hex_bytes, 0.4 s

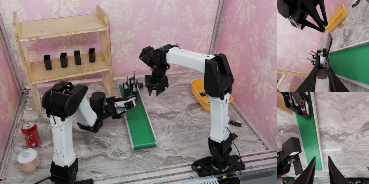R 73 686 954, -11 97 23, 99 10 7, 32. L -53 722 934, 67 14 73, 32 83 -45, 28. Camera 852, 0 58 81, 100 0 0

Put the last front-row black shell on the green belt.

8F2AB386C6BD868AB9ACB7E57ED84D9EA6BA518C5C
